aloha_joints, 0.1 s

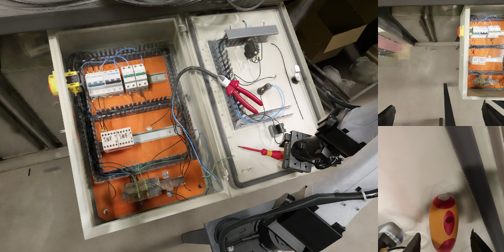R joints -57 128 37 4 -9 60, 161 -428 -146, 17 4 -98, -88 46 -13, 52. L joints 12 78 99 -84 6 12, 278 275 318, 47 1 -88, -2 -100 -2, 92. Camera 56 1 549, 34 -25 -91, -30 -94 15
[0.211, 1.357, 1.726, -1.463, 0.097, 0.215, 1.00, -1.000, 2.231, 0.642, 0.065, -0.155, 1.048, 0.56]

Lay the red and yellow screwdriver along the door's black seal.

[0.211, 1.357, 1.726, -1.463, 0.097, 0.215, 1.00, -0.996, 2.229, 0.643, 0.062, -0.153, 1.052, 0.55]
